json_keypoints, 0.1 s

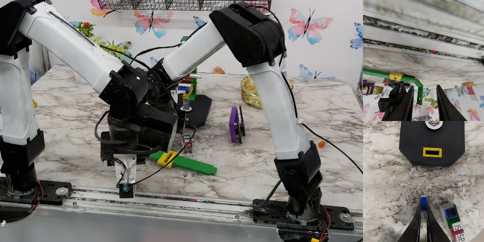R 258 17 24, 50 -3 -86, -3 -100 1, 10. L 59 78 67, 49 13 -87, -24 97 1, 38. Camera -722 -154 617, 87 12 -48, 14 -99 0
{"right": {"points": [197.9, 20.0, 127.4, 258.5, 31.4, 23.4, 257.6, 1.8, 23.8]}, "left": {"points": [0.8, 62.9, 170.7, 52.1, 106.3, 67.1, 65.9, 50.1, 66.6]}}

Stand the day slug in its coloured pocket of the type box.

{"right": {"points": [196.9, 18.3, 153.8, 258.3, 26.3, 50.4, 257.6, 6.3, 50.4]}, "left": {"points": [0.8, 62.8, 170.7, 52.1, 106.5, 67.2, 65.9, 50.1, 66.6]}}
